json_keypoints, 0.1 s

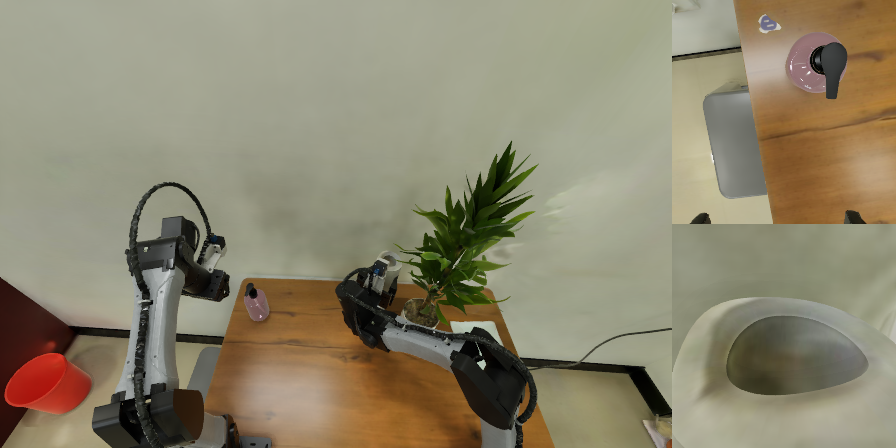R 417 -65 194, 88 -47 -10, -47 -88 2, 69. L 291 373 261, 28 -5 -96, -12 -99 1, 57. Camera -57 74 890, 69 1 -72, 5 -100 3
{"right": {"points": [312.3, -8.3, 205.9, 438.3, -26.0, 193.1, 396.3, -104.2, 195.0]}, "left": {"points": [256.9, 378.9, 375.4, 286.3, 334.8, 261.0, 295.9, 411.5, 260.0]}}

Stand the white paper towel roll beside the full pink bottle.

{"right": {"points": [298.7, 10.8, 230.1, 424.1, 9.7, 215.9, 399.4, -64.2, 217.7]}, "left": {"points": [256.9, 378.9, 375.4, 286.2, 334.3, 261.0, 295.9, 412.0, 260.0]}}
